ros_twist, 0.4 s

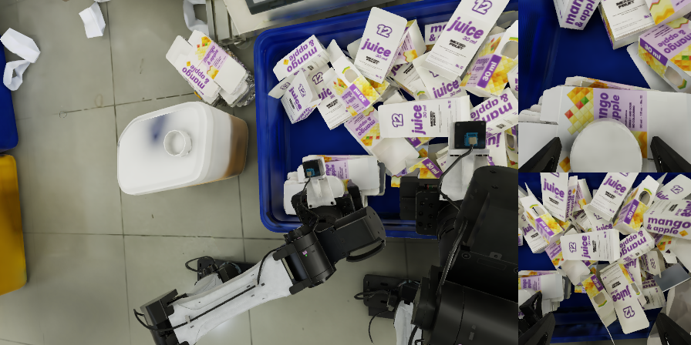R 275 -272 303, 47 -3 -88, -1 -100 3, 95. L 242 -63 112, 50 10 -86, 17 -98 -1, 84. Camera 301 -201 854, -3 37 -93, -1 -93 -37

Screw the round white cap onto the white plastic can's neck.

right_twist: {linear: {x: 0.000, y: 0.000, z: 0.000}, angular: {x: 0.00, y: 0.00, z: 0.00}}
right_gripper: {position: 0.095}
left_twist: {linear: {x: 0.002, y: 0.000, z: -0.001}, angular: {x: 0.00, y: -0.01, z: 0.00}}
left_gripper: {position: 0.044}
